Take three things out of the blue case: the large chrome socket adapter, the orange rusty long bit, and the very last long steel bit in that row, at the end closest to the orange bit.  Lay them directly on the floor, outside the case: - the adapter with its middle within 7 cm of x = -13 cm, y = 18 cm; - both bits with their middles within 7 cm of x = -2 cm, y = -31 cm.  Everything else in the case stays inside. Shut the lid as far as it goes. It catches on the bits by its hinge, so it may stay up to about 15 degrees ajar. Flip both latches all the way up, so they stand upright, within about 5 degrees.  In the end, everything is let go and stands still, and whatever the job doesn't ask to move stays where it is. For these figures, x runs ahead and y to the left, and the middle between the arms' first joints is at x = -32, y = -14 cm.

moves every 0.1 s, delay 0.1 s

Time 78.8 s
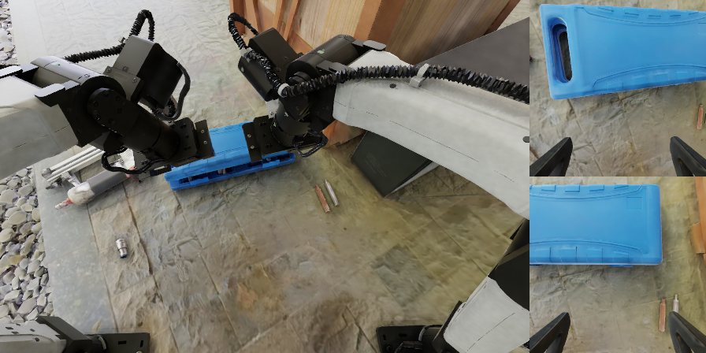C560 R505604331489593534596501528090 L463603321518593533595475519089

R508489474496500497500 L490499478499496508500
R508490476496500498500 L491501481498496507500
R507491477496500498500 L491501481498496506500
R507491477497500498500 L492501483498497506500
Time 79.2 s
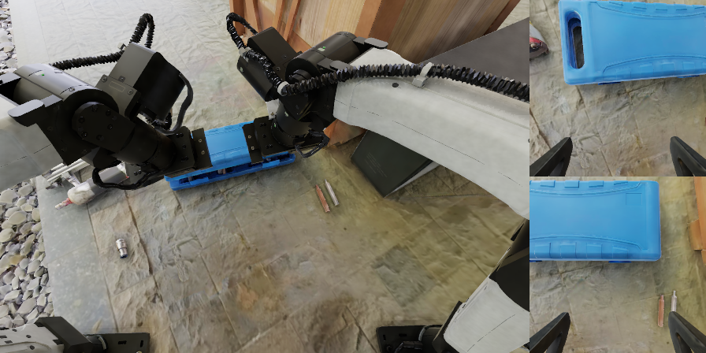C560 R506603330490594533596501528090 L462601316512593535596480521089

R507491477497500498500 L493501484499497505500
R506493480497500498500 L494502487498498505500
R507499485496501497500 L494502487498498505500
R507507491496501497500 L494502487498498505500
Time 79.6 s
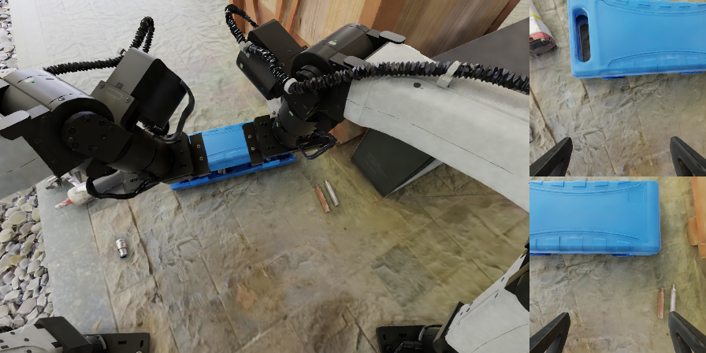C560 R506599326489593534596502528090 L461600313509593536596483521089

R504509496497501497500 L494501487498498504500
R502508498 L494502489498498503500
R501506500 L494503491498498503500
R500506500 L495505493498498503500
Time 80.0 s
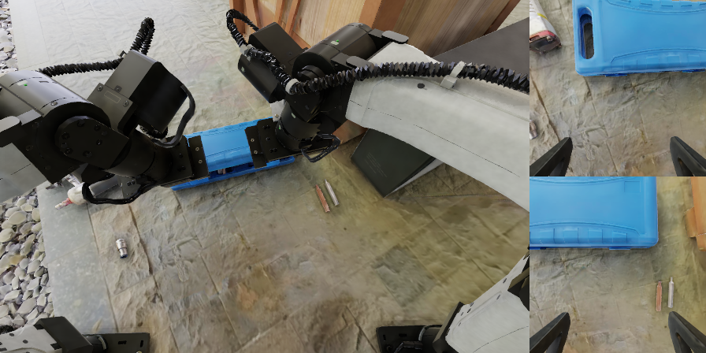C560 R507600325491594532596500527090 L460599311507593537596484522089

R499504501 L496505493497499503500
R499503501 L497505493497499502500
R499503501 L497504494497499502500
R499503501 L497504495498499502500
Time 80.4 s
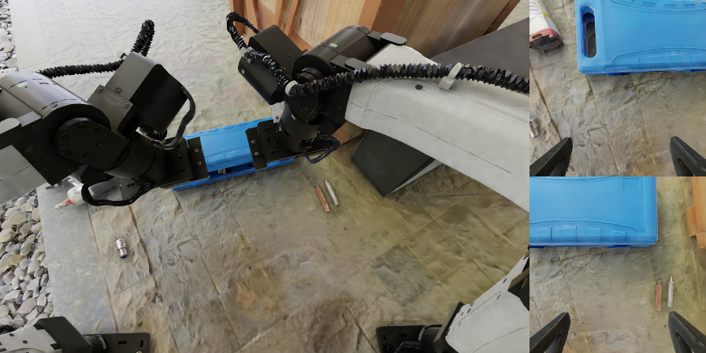C560 R508600324491595531596500527090 L460599310506593537596485523089

R499502501 L498503496
R498502501 L499502498
R498502501
R499502501
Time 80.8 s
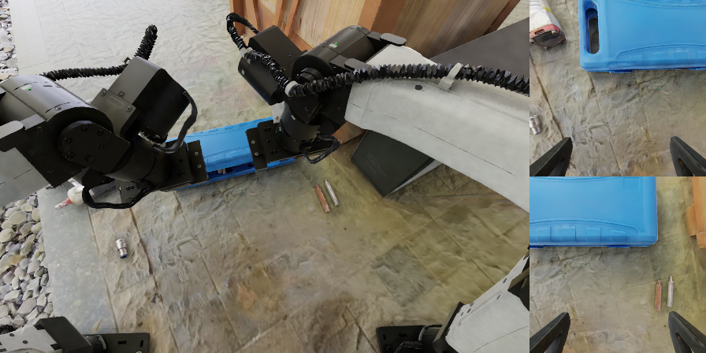C560 R508600324491595531596500527090 L460600309504593536596486523089

R499502501
R499502502
R499502501
R499501501
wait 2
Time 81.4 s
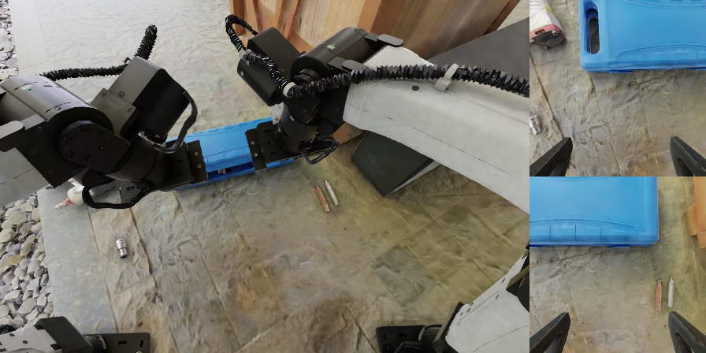C560 R508601324492595531596500527090 L460600309504593536596487524089

hold
hold
hold
hold
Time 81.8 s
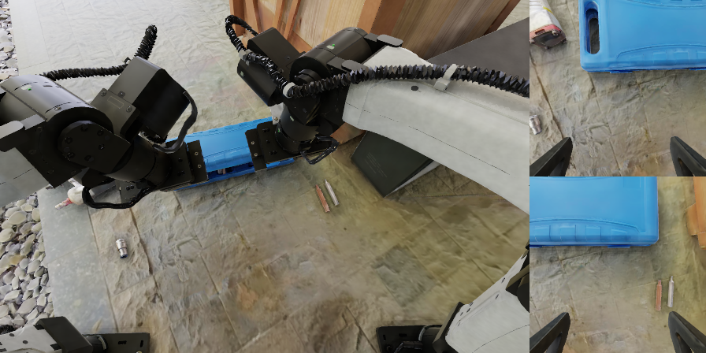C560 R508601324492595531596500527090 L460600309504593536596487524089

hold
hold
hold
hold
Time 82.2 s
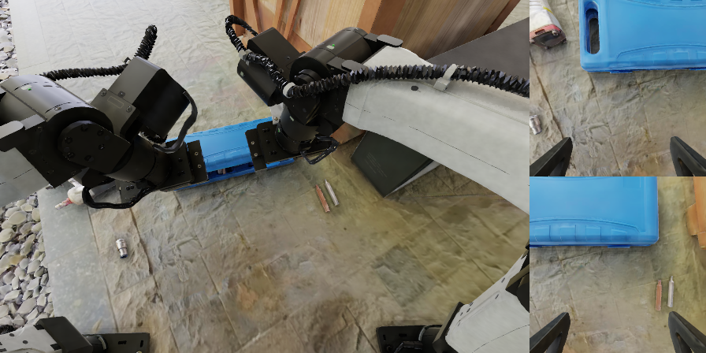C560 R508601324492595531596500527090 L460600309504593536596487524089

hold
hold
hold
hold
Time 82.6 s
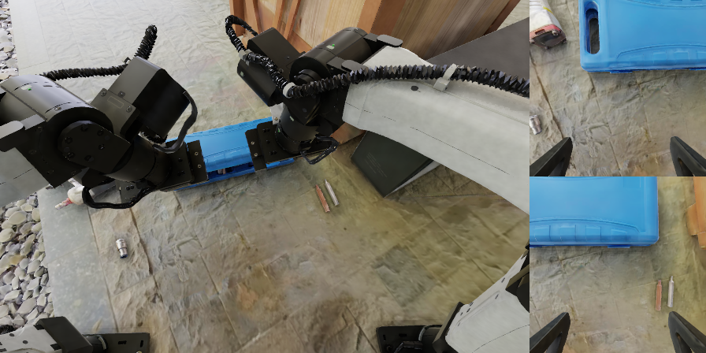C560 R508601324492595531596500527090 L460600309504593536596487524089

done
